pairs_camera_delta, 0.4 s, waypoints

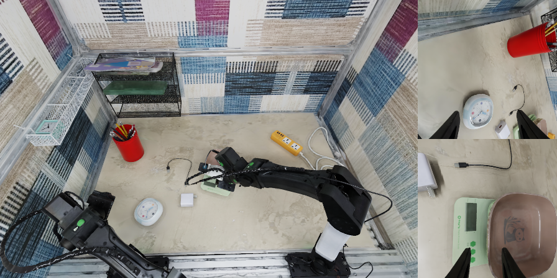R 43 151 876, -36 20 91, 26 -92 30, 36. L -342 213 715, -17 -4 98, 35 -94 2, 66. Camera 875, -1 -64 -77

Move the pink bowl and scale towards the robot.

R: position x=-3 y=-4 z=+2 rotation rx=+0.9 ry=-0.3 rz=+0.7 grip=-1 | L: position x=+46 y=+51 z=+39 rotation rx=+12.6 ry=+27.9 rz=+4.7 grip=-1
